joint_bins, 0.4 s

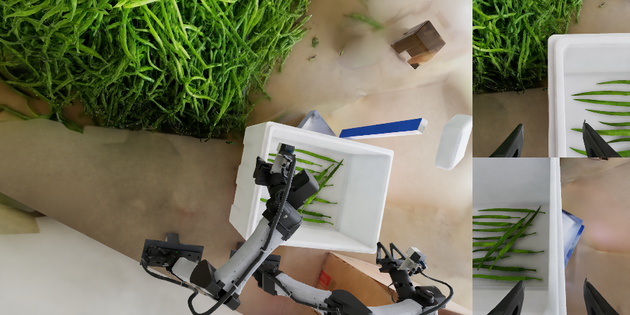R joints -77 123 126 -82 -47 -72, 220 -571 425, 75 3 -66, 2 -100 -2, 57. L joints -30 111 114 -64 -17 -27, 432 -27 426, 56 2 -83, 3 -100 -1, 57. Camera 406 290 1189, 2 -27 -96, 21 -94 27

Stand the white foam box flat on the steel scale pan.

done
